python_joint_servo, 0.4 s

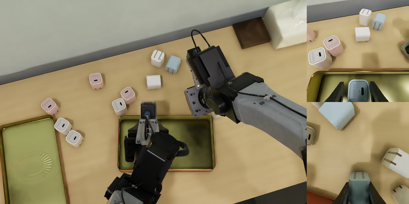R joints 14 101 55 -24 3 8, 357 -151 26, 35 3 -94, 9 -100 0, 29. L joints -47 99 34 23 -23 -20, 317 -8 39, 76 -23 -61, -28 -96 1, 41. Camera 111 41 838, 31 -9 -95, -28 -96 0
right.servo_j([0.243, 1.754, 0.959, -0.427, 0.059, 0.148])
right.gripper.move(0.029)
left.servo_j([-0.814, 1.731, 0.597, 0.404, -0.405, -0.352])
left.gripper.move(0.041)

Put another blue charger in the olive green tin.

right.servo_j([0.241, 1.693, 1.013, -0.506, 0.059, 0.154])
right.gripper.move(0.019)
left.servo_j([-0.812, 1.660, 0.636, 0.322, -0.405, -0.346])
left.gripper.move(0.042)
